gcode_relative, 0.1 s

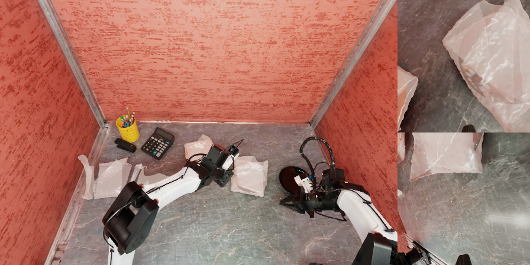R 250 -258 110, 25 66 -71, -26 -66 -70, 0. L 380 -56 110, 46 -48 -74, -73 -69 -1, 0. Camera -64 66 870, 65 -1 -76, 0 -100 2

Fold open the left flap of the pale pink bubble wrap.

T2 G91 G1 X-2.2 Y0.3 Z0.5 A0.0 B0.2 C-0.1 S0.0
